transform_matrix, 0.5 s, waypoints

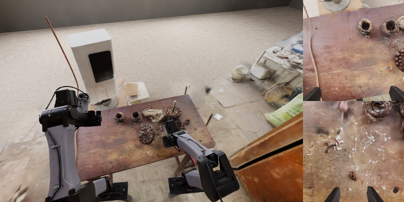R 245 -152 41, 31 6 -95, 18 -98 0, 37. L 271 261 328, 49 0 -87, 1 -100 0, 92. Camera -84 -15 873, 64 -4 -77, -8 -100 -1
right matrix: 0.933 0.181 0.310 0.245 0.173 -0.983 0.056 -0.152 0.315 0.002 -0.949 0.041; gripper: 0.037
left matrix: 0.871 0.005 0.492 0.271 0.007 -1.000 -0.002 0.261 0.492 0.005 -0.871 0.328; gripper: 0.092

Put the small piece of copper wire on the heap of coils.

right matrix: 0.929 0.182 0.323 0.255 0.171 -0.983 0.062 -0.149 0.329 -0.002 -0.944 0.017; gripper: 0.036
